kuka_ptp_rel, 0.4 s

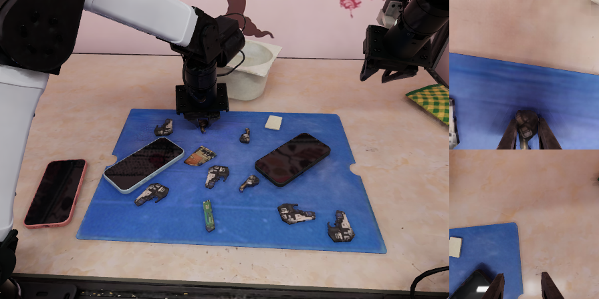R joints 5 94 75 -44 0 13, 395 -268 143, 45 4 -89, -11 -99 -10, 35. L joints -34 125 92 -42 -12 -41, 403 67 17, 32 5 -95, 14 -99 0, 18. Camera -154 -1 445, 74 3 -68, 4 -100 0

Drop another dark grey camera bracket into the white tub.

R: PTP_REL {A1 0.02, A2 -0.09, A3 0.00, A4 -0.06, A5 -0.06, A6 -0.17}
R: GRIP(35.1)
L: PTP_REL {A1 0.34, A2 -0.15, A3 4.74, A4 -4.53, A5 0.03, A6 0.61}
L: GRIP(0.0)
